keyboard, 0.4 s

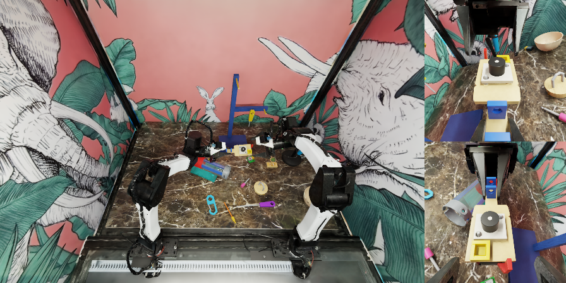R 202 673 500, -86 49 15, -4 -36 93, 78. L 75 701 496, 98 17 12, 5 35 -93, 20. Camera 886, 0 78 62, 100 0 0

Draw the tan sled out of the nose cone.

R> a7 r35 s11 k1 e4 l16 x31 L> x20
